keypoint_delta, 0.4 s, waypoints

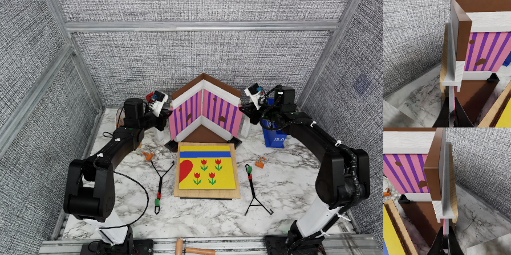R 211 620 633, -68 40 61, 67 0 74, 6. L -97 625 617, 62 31 71, 75 0 -66, 6. Camera 873, 0 76 65, 100 0 0

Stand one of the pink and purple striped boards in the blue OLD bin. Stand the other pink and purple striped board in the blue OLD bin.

R515494471504502502496502494 L485494476496502502504502494
